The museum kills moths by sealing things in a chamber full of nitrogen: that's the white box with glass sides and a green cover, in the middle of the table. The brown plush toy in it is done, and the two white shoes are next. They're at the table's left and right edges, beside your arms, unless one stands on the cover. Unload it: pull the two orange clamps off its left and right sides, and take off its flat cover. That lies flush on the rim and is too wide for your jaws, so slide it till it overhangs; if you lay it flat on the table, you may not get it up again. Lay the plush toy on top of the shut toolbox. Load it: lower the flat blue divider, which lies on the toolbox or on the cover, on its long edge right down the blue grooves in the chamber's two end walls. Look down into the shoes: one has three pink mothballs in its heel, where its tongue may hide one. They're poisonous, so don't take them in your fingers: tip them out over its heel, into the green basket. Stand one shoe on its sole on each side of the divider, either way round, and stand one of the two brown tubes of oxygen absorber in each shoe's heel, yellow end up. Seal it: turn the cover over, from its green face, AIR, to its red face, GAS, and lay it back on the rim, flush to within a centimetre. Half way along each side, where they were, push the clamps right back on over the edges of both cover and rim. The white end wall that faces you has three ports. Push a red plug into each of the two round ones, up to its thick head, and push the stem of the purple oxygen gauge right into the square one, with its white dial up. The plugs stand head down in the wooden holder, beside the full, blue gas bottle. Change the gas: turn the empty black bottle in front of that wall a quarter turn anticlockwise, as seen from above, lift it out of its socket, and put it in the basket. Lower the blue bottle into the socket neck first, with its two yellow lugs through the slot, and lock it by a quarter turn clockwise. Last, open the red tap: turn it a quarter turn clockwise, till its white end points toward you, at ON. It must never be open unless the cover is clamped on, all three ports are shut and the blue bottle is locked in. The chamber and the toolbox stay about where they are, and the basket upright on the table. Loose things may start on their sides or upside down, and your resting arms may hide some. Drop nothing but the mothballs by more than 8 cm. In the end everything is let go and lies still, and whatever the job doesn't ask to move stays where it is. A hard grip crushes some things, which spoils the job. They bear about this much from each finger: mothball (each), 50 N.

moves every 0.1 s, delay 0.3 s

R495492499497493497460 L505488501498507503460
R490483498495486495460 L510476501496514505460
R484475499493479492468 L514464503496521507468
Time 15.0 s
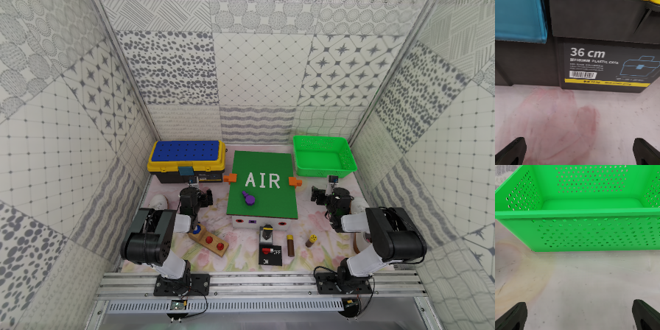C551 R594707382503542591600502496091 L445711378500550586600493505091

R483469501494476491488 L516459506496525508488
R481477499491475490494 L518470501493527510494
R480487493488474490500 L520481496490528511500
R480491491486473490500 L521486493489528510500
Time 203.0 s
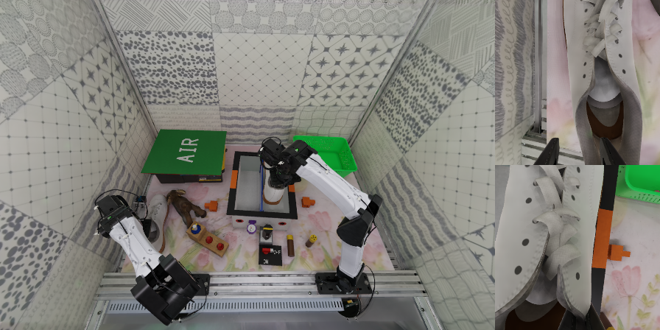C551 R538664362515592537598481507009 L400693321478595524598521507036

R501498499
R500498499
R501498499
R500498499
R500498499
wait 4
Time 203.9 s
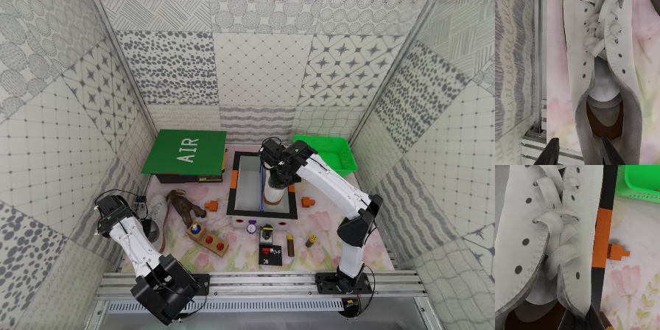C551 R538664362515592537598481507008 L400693321478595524598521507036

R501501499500500498492
R502502498500499496492
R502503497500499495492
R501504497500498494492
R501507498500499495492
R502509500499499495492
R502511501500500496492
R500510503
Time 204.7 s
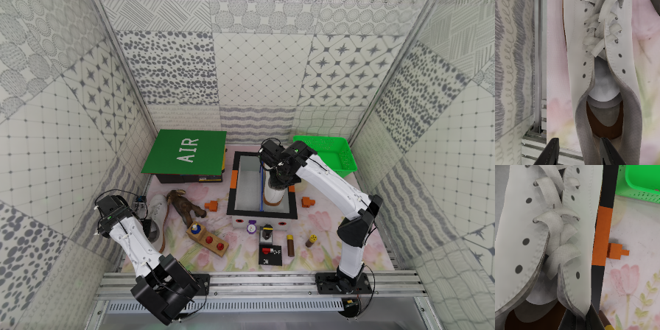C551 R538664361516592537598480508008 L400693321478595524598521507036

R499511504
R499509504
R499507504
R500506504
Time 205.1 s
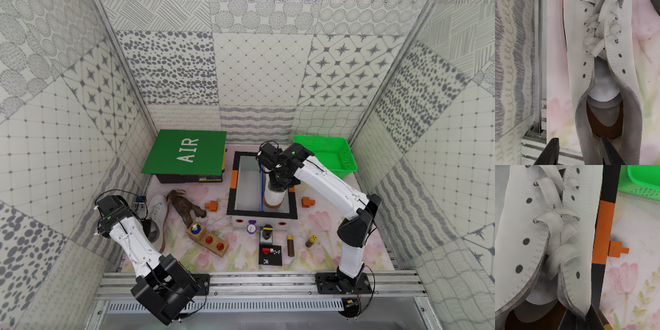C551 R538668360518592535597477509008 L400693321478595524598521507036

R500506504
R500505504
R500507503
R500507503
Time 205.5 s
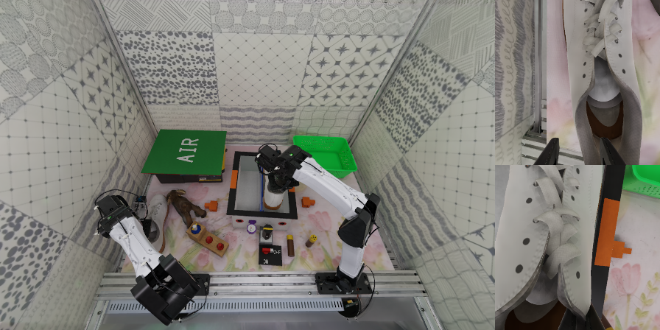C551 R538670360518592535597477509008 L400693321478595524598521507036

R500507503
R500507503
R500508504
R500507503
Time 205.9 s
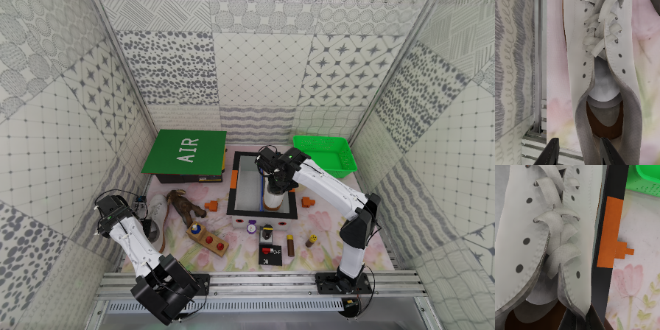C551 R538672360518592535597477509008 L400693321478595524598521507036

R500507503
R500507503
R500506503
R500507503
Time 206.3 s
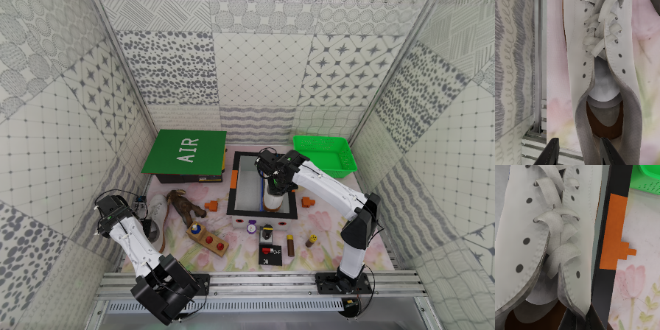C551 R538675360518592535597477509008 L400693321478595524598521507036

R500508503
R500507503
R500508503
R499507504
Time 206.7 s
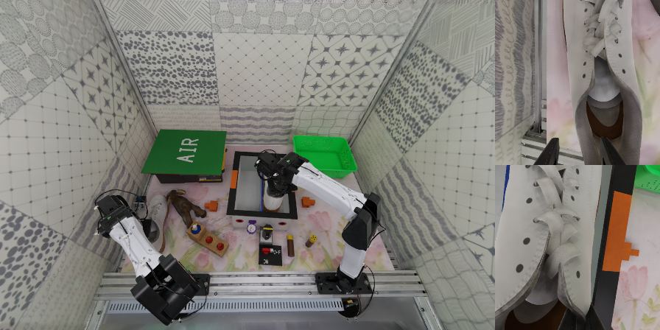C551 R538678360518592535597477509008 L400693321478595524598521507036

R500507503
R500507503
R500508503
R500508503
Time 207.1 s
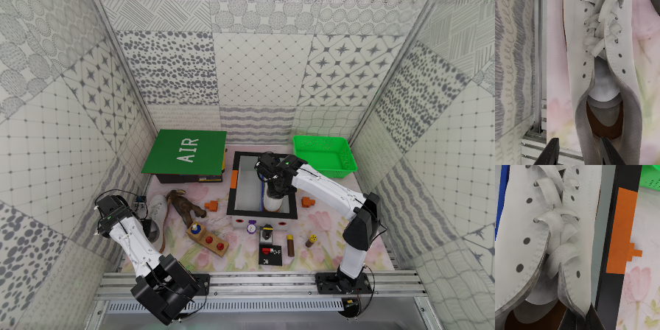C551 R538680360518592536597477509008 L400693321478595524598521507036

R500508503
R500508503
R500507503501500500493
R500507503
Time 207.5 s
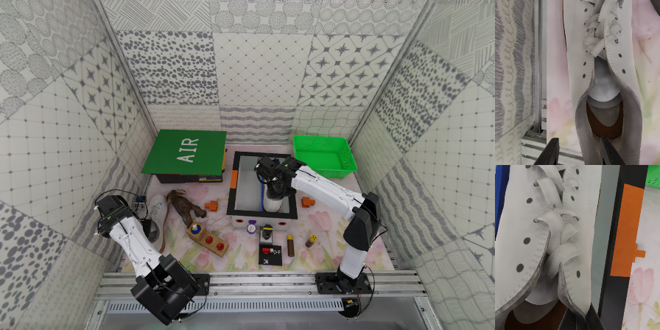C551 R538683360518592536597477509008 L400693321478595524598521507036

R500508503
R500508503
R500509503
R500510504
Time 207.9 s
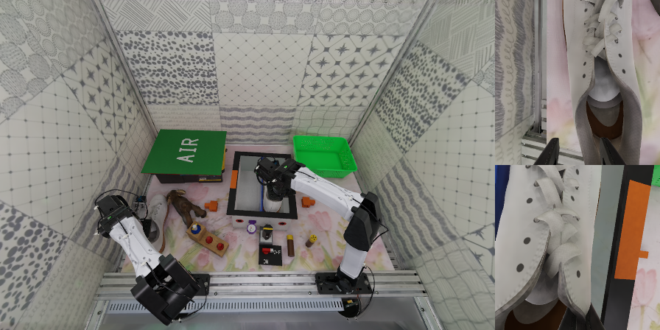C551 R538685360518592536597477509008 L400693321478595524598521507036

R500509504
R500510503
R499510503
R499510503
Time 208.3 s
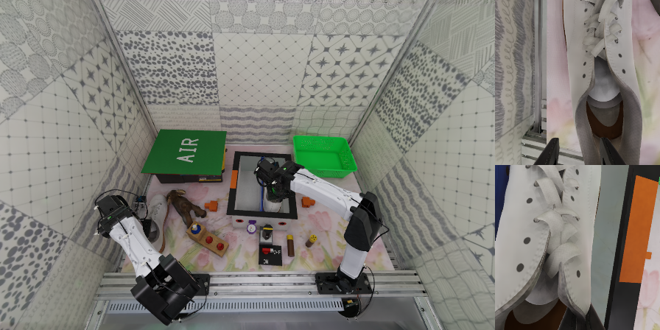C551 R538687360519592536597477510008 L400693321478595524598521507036

R499509503
R499510503
R499510503
R499511503500500500493
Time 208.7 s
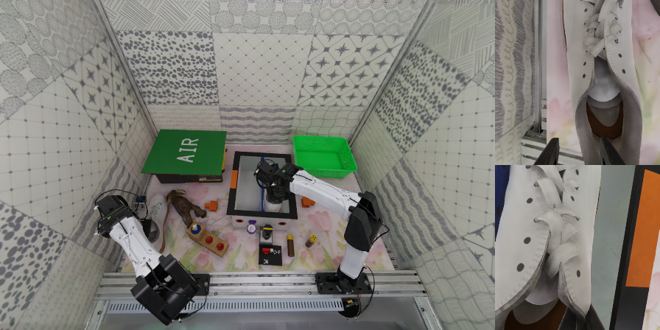C551 R538690360519591536597476510008 L400693321478595524598521507036

R499511503
R499511503
R499512503
R499513503
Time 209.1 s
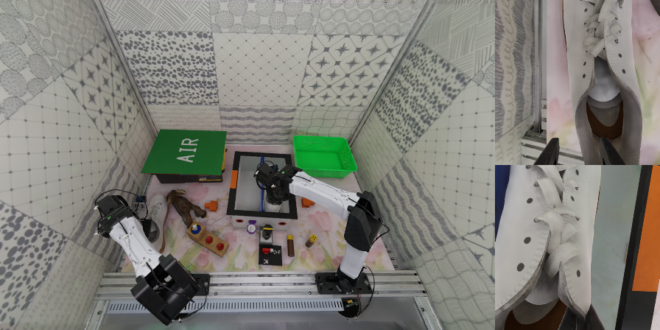C551 R538692360519591536597476510008 L400693321478595524598521507036

R499513503
R499514503
R498514503499500500493
R498513502
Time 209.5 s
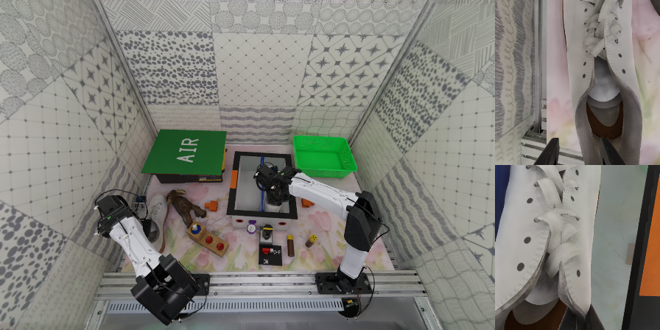C551 R538694360519591536597476510008 L400693321478595524598521507036

R498514502
R498517503
R498517502
R498517502
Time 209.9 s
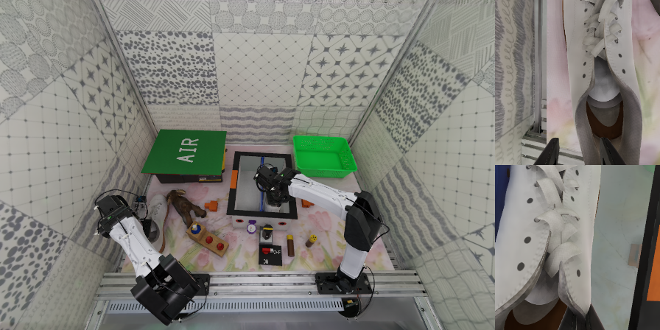C551 R538695360519591537597476510008 L400693321478595524598521507036

R498518502
R498518502
R499518502
R500519501497501499493
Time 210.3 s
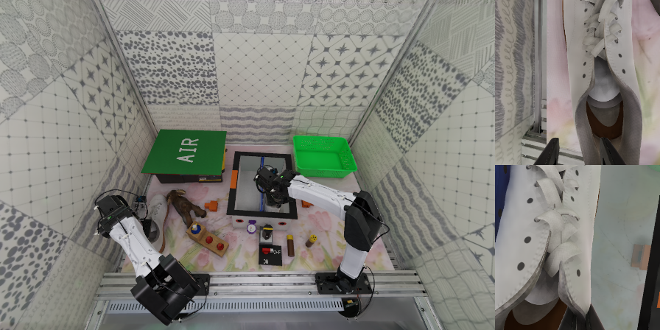C551 R538698360518591537597476510008 L400693321478595524598521507036

R500519500497501499493
R500517500497501499493
R500517500497500499493
R500516500497500499493
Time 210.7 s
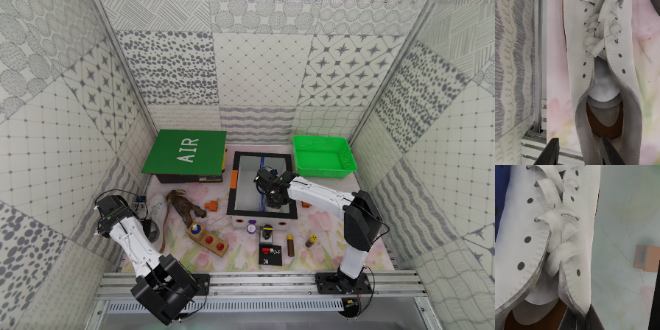C551 R538699360518591537597476510008 L400693321478595524598521507036

R500515500497500499493
R500514500497501499493
R500513500497501499493
R500513500497501499493
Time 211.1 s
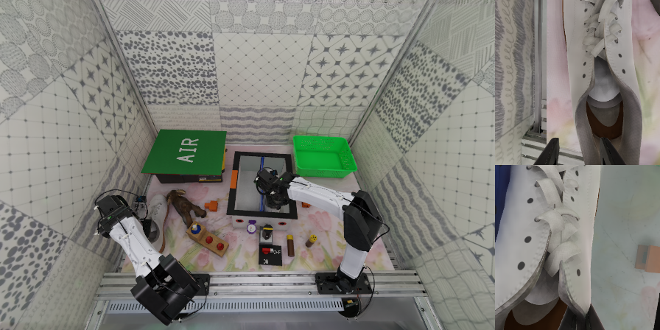C551 R538700360518591537597477510008 L400693321478595524598521507036

R500512500497500499493
R500508500
R501503500
R501503500
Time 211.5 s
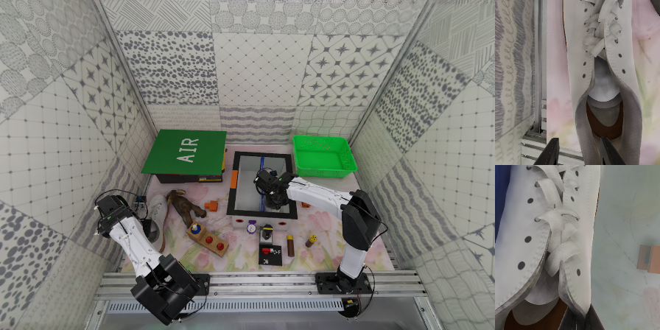C551 R538703361519591536597476510008 L400693321478595524598521507036

R501503500499500500519 L496504504501500501500
R500503500499500500519 L493509507502499502500
R501503499499500499514 L491514508502499502500
R504504495497500497500 L491515509503499502500
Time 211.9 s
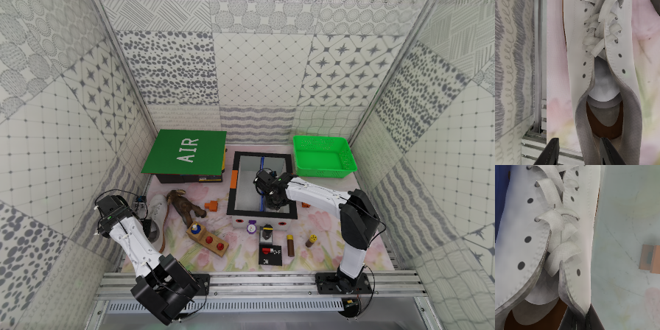C551 R538703361518591536597477510011 L400693321478595524598521507036

R502494489496500497500 L490514510503499503500
R500484486497500497500 L490514510503499503500
R498482488 L491509508503499503500
R496477488 L492507508503499502500
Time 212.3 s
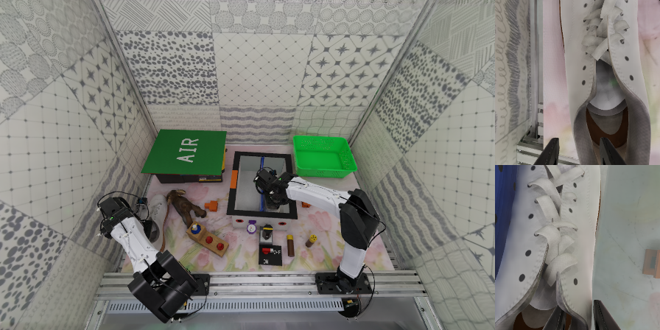C551 R538703362518591537597478509026 L399698322478595524598520507036

R496477486 L493505508502499502500
R497475486 L493506507
R497476487 L495506506
R499478488 L495505504
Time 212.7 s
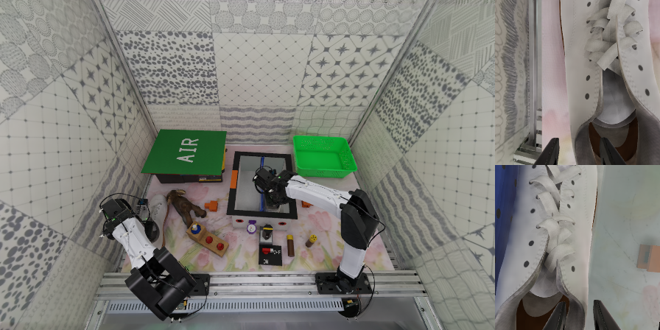C551 R537699360519592535597476509026 L398702323478594525597521507036

R500483489 L496505504
R501486491 L497507503
R501487493 L498509502500500500500
R500487494 L498509502
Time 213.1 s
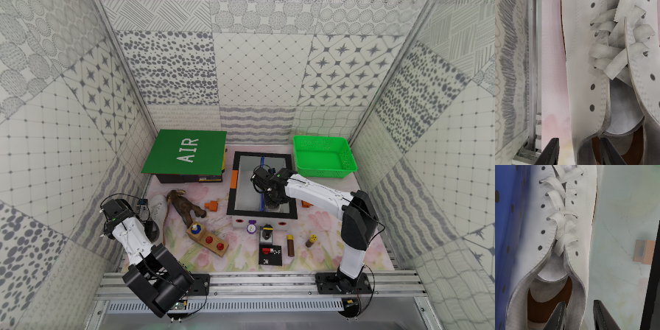C551 R536695359519592534597476510026 L397704324478594525597521508036

R500487494 L498507502
R499487495 L498504503
R499488496 L498502503
R500489498 L498500504
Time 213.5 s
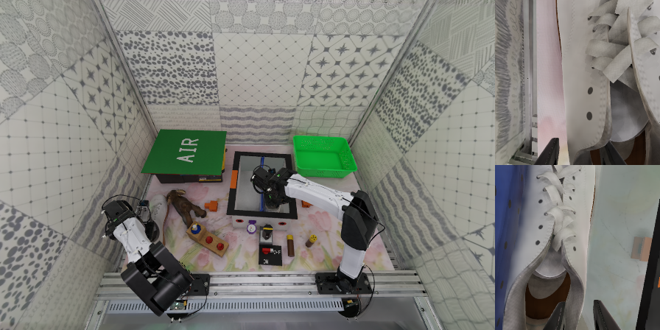C551 R536695358520592534596475509026 L397706323479595524598520507036

R501493499 L498500503
R501497500 L498500503
L498500502
L499501502
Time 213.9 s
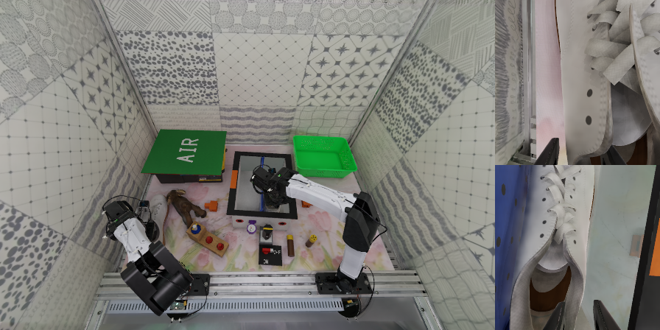C551 R536692357519592535597476509026 L397707323478595524598520508036

hold
hold
hold
hold
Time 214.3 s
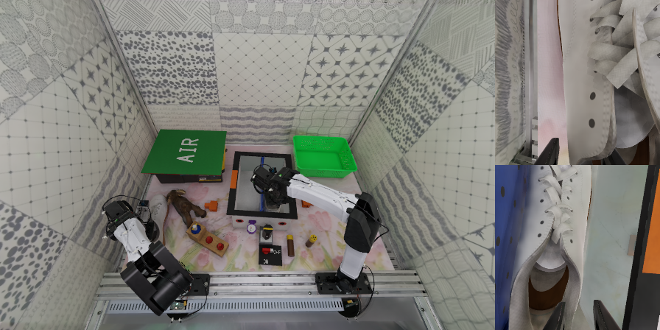C551 R536692357519592535597476509026 L397707324478594525597521508036

hold
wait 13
L500500500499500500464
L500500500499500499464
L499499499499500500485
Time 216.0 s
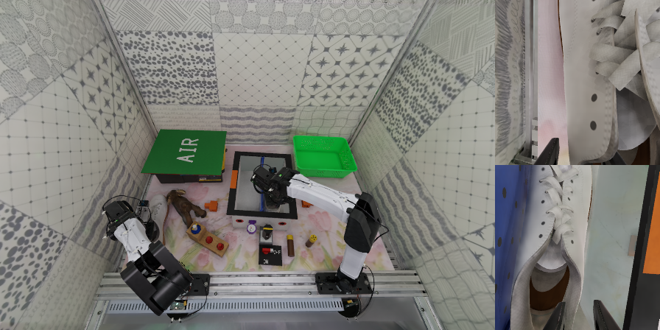C551 R536691357519592535597476509026 L397707324478594525597521508036

L499499499500499500490
L499499499500499499490
L500499499500500499490
hold
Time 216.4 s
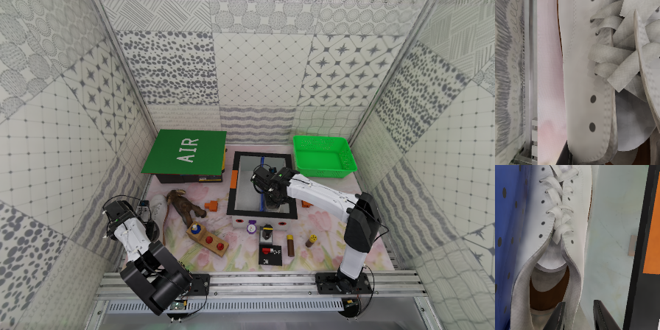C551 R536692357519592535597476509026 L397707324478594524597521508011

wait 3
R506478493499502502519 L501484500
R512456486499505503519 L501470500
R521439476498509506511 L500456501
R530432465497513508500 L496446505503500503490
R536443457496515509500 L497443506505500505490
R538458454495516510500 L502446504506500506490
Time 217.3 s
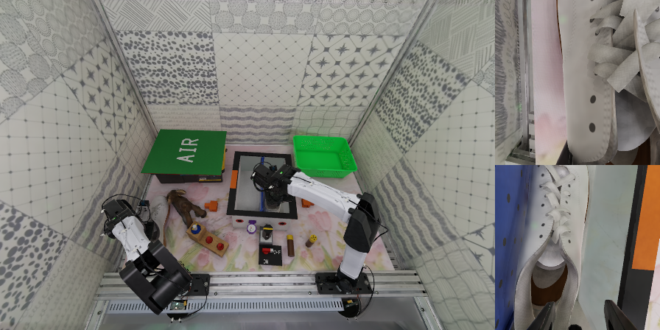C551 R536684356519592536597478506044 L399703322483597520598516507011

R537473455494516509500 L507450500505501505490
R535489456493517508500 L513450497505501504490
R535501456492517507500 L516447497506501505490
R534508456492517507500 L519446497507501505490
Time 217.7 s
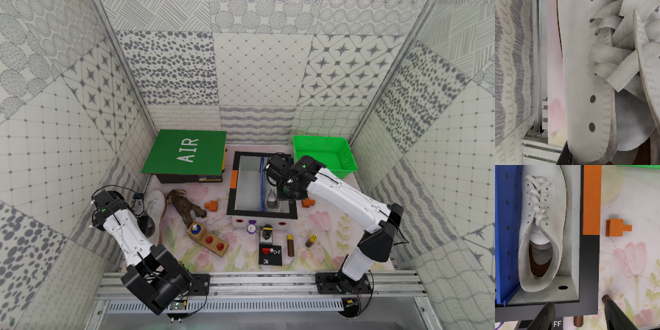C551 R545667347513593534599488493045 L399690322482596519598517507011

R526507466494514507500 L515456498507500505490
R523512468494514507500 L516457498507500505490
R523520469494514506500 L517457498507500504490
R525528466493515506500 L519451499509501505490
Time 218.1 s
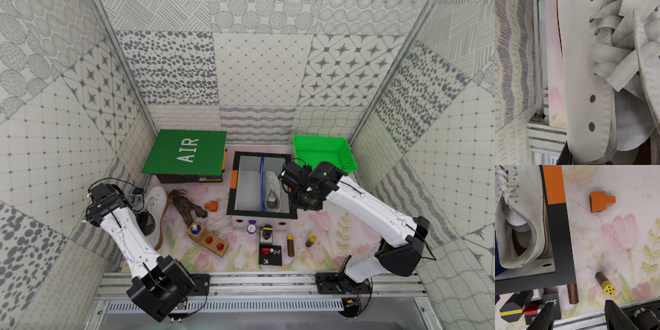C551 R554667336512595528598493480045 L405677320483596520598517504011

R518521473495512506500 L514457500510500506490
R514524478497511507500 L517458503512500506490
R512530480497511507500 L520459506514500505490
R514539478496511506500 L523454511516501506490
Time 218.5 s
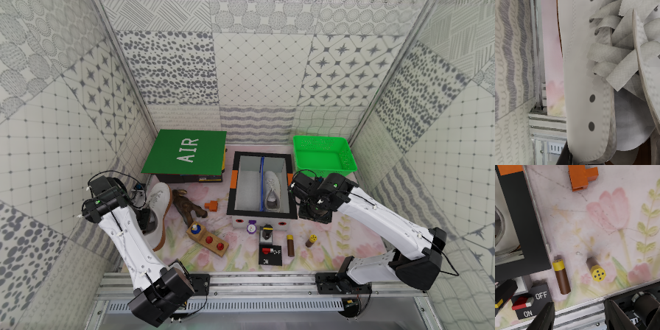C551 R562673327513597522595494470045 L411666318483596522599517502011

R510530483497510506500 L517460510516499506490
R507530487498509506500 L519462514518499505490
R506534489499509506500 L521465518519498504490
R508542486498509506500 L525462524522499505490
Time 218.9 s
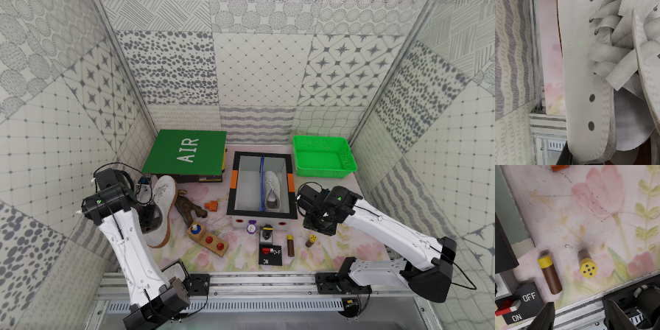C551 R566682322512597519593495464045 L418658319483595527598518498011

R506533489499508506500 L518465522522497504490
R501518494500506506500 L517468523521494501490
R498506498500505505500 L520472526519493499490
R499503498499504504500 L527473531518496498490
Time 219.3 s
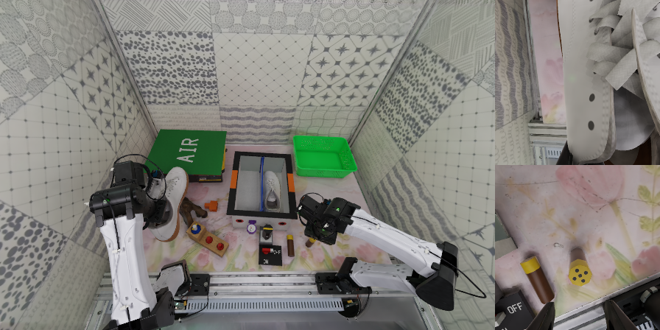C551 R569694318512598516591496458045 L430652323486592536598519490011

R502504496498503503500 L522476528516495497490
R503503495498503502500 L520481528514493497490
R503503495498503502500 L522482529514493497490
R503503495498502501500 L529484532513495497490
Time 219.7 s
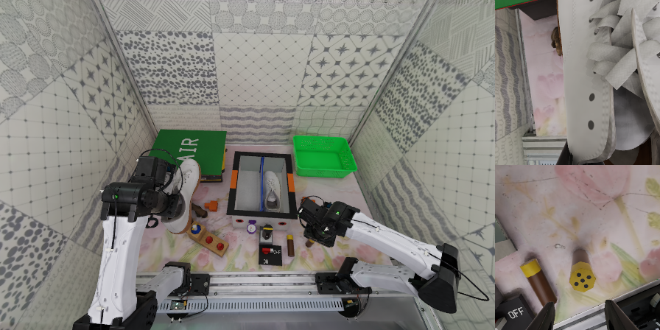C551 R568695318509598518590499457045 L440649328489591541597518486011

R503503496 L523484528513495497490
R502502497 L523486529513494497490
R502501498 L525487531513494498490
L532488535512495498490
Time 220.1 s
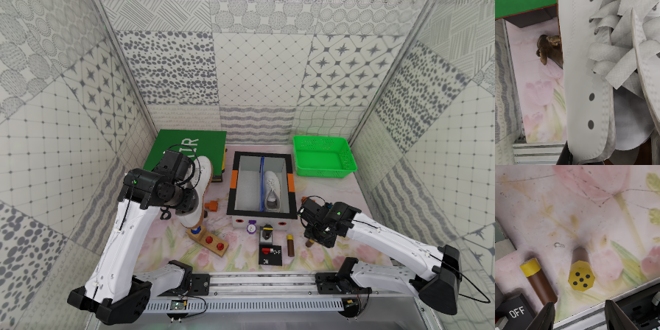C551 R568696318508598516589500455045 L448650332490592539597517485010

L526487533512496498490
L526489534513495498490
L528488534514495498490
L535489537514496498490
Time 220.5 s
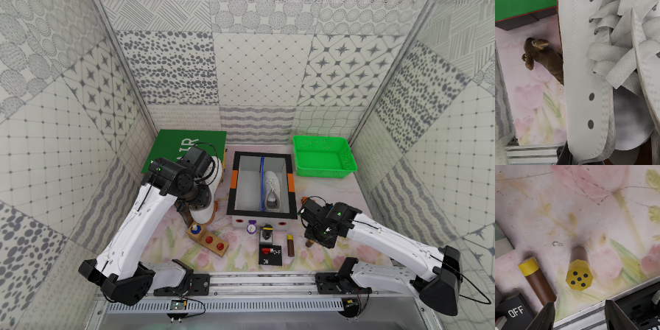C551 R568696317508598516589500454045 L459653337490594534597517483010

L530488535514496497490
L529490535513495497490
L530490535513494497490
L535491536513495498490
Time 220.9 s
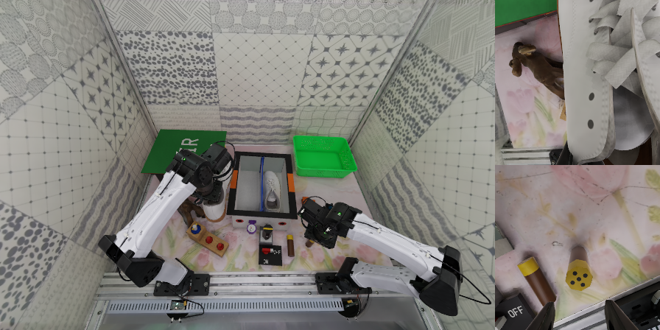C551 R568696317508598516589500454045 L467656342488594531597518482010

L529492532513496498490
L529494531513496498490
L530494532513496498490
L534494534513496498490
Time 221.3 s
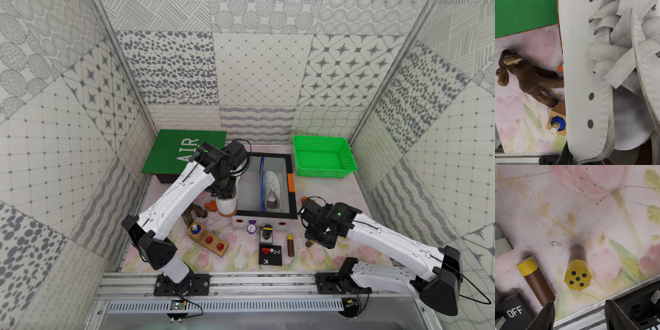C551 R569696317508598515589500454045 L478660349487595528596519482010

L529493531513496498490
L525494528512496499490
L520491525513496499490
L518489524513497499490
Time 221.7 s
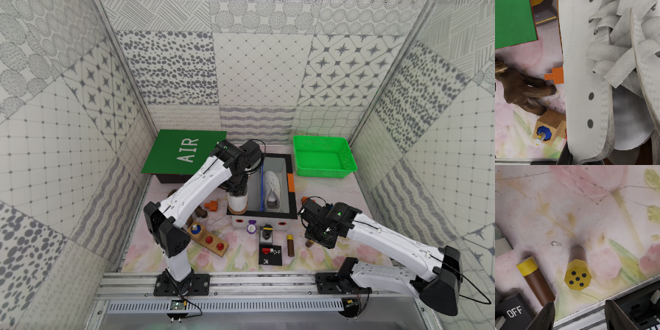C551 R569696317508598515589500454045 L488665354486595527596520482010

L515489522513497499490
L512488521512497499490
L509487520512497499490
L508486518512497499490
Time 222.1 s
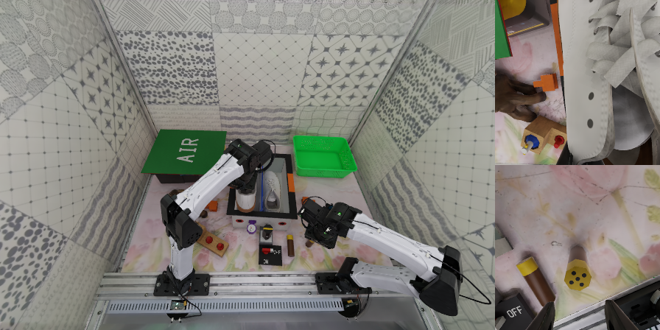C551 R569696317508598515589500454045 L494667357485595526596520482010

L507486517512498499490
L507486516512498500490
L508487517512498500490
L506486516512498500490
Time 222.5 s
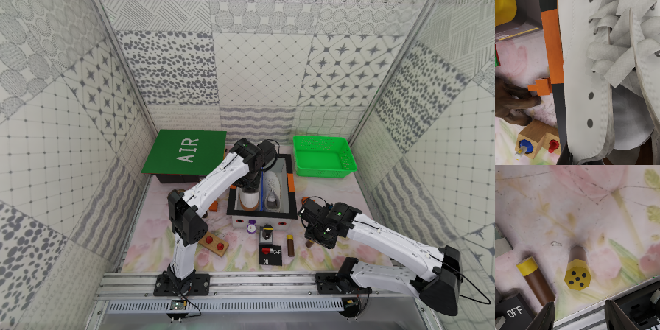C551 R569696317508598515589500454045 L497669359485595526597520483010

L504485515512498500490
L501483514512498499490
L500482514512498499490
L500482514513498499490
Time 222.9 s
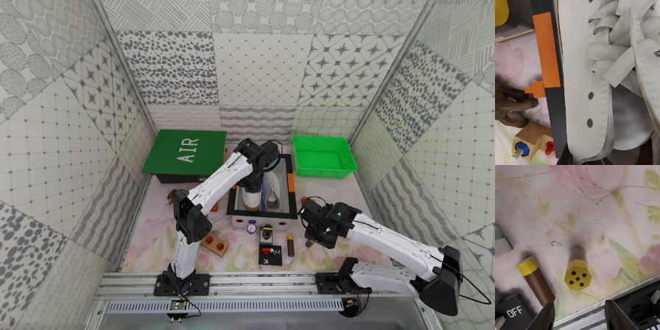C551 R569696317508598515589500454045 L499670360484595526596520483010

L500482514513498499490
L500484513512498499490
L500485511510498499490
L499487508508499499490
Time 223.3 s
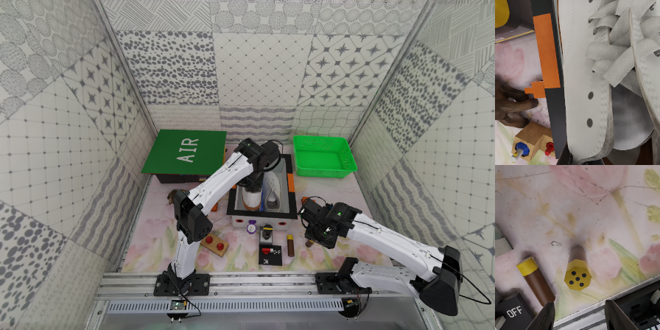C551 R569696317508598515589500454045 L499670361484595527596521484010

L498490504505499499490
L498494501
L498495498
L498496498
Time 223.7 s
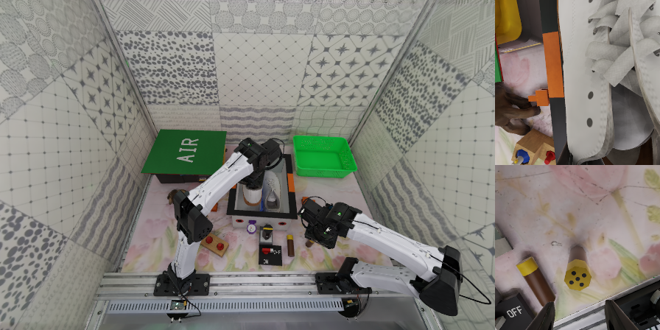C551 R569696317508598515589500454045 L500668364483592534597522487010

L498497498
hold
L500502499
L500503499
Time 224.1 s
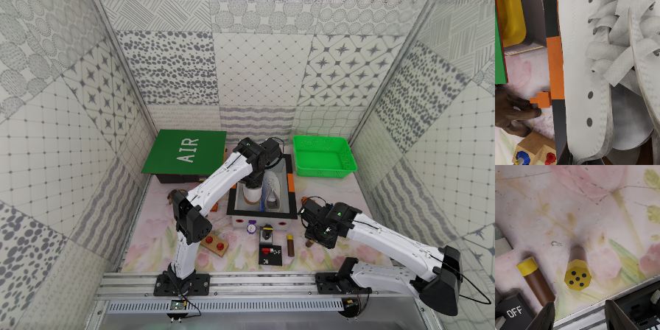C551 R569696317508598515589500454045 L499666364484592536597522487010

L500503499
L500503499
L500503499
L500503499
L500503499
L500503499
L500503499
L500503499
L500503499
L501505501501501500490
L503507503502501499490
L502508503503502499490
L502501504505502497490
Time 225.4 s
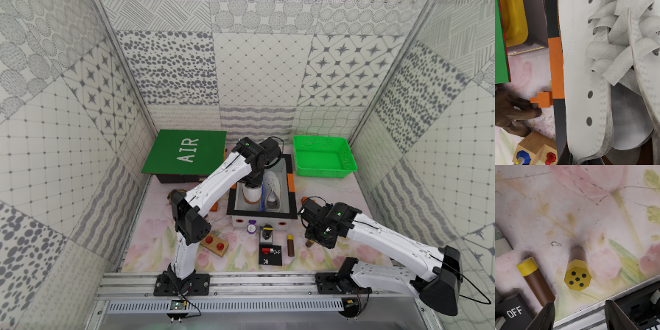C551 R569696317508598515589500454045 L499666363484592536597522487010

L502494504506502496490
L502492504505501496490
L502494504505501497491
L501498503504501498490
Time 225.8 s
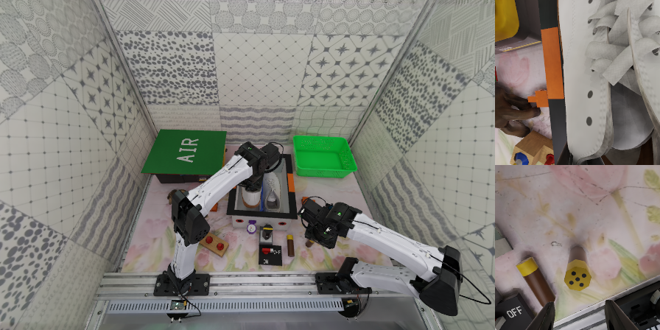C551 R569696317508598515589500454045 L498672363482592534596523486010

L501501503503501498491
L501500503503501498491
L502499505504501497491
L502497504504501497490
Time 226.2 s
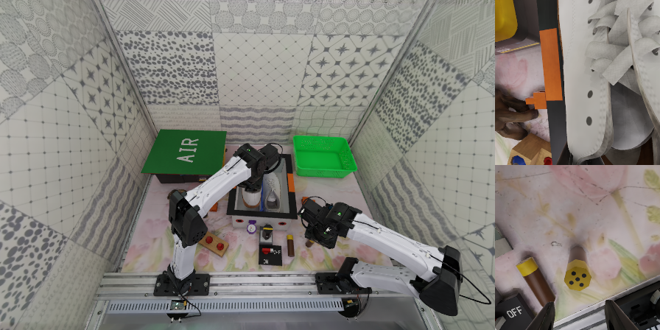C551 R569696317508598515589500454045 L498673363483592535596523486010

L502497504504501497491
L502498504504501497491
L502498504504501497491
L501498504504501497491
